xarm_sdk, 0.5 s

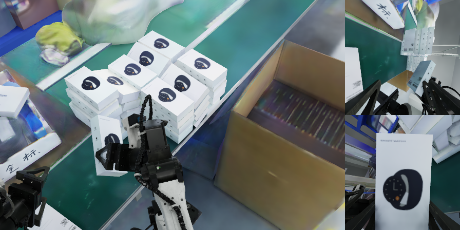R 215 -247 177, 86 20 -47, -23 -66 -71, 79. L 282 -76 180, 38 -79 -48, 9 -48 87, 94. Camera -203 -6 912, 40 -48 -78, -77 -63 -1
right.set_servo_cartesian([214.5, -247.5, 176.7, -123.2, -31.6, -58.1])
right.set_gripper_position(718)
left.set_servo_cartesian([281.8, -76.0, 179.9, 118.7, -6.6, 21.8])
left.set_gripper_position(847)

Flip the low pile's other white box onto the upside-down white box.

right.set_servo_cartesian([242.5, -209.5, 232.7, -99.8, -15.2, -62.8])
right.set_gripper_position(624)
left.set_servo_cartesian([285.2, -100.9, 250.3, 96.5, -1.4, 16.4])
left.set_gripper_position(846)
